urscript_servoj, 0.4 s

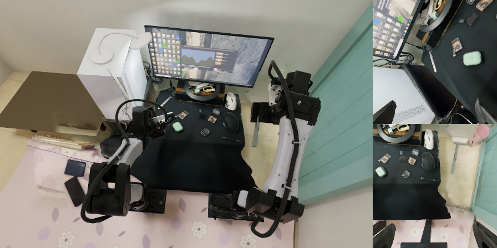R joints -14 78 98 -84 -6 -12, 274 -249 425, 45 0 -89, -1 -100 0, 92. L joints 0 73 30 3 13 64, 349 165 225, 76 -22 -61, -64 -44 -63, 92. Camera -131 8 1062, 48 3 -88, 7 -100 1
servoj([-0.2404, 1.3587, 1.7063, -1.4737, -0.0978, -0.2050]) # right
rq_move(0) # right
servoj([0.0021, 1.2766, 0.5237, 0.0611, 0.2206, 1.1129]) # left
rq_move(0) # left

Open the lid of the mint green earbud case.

servoj([0.0094, 1.6255, 0.4587, 0.4735, 0.3885, 1.4876]) # left
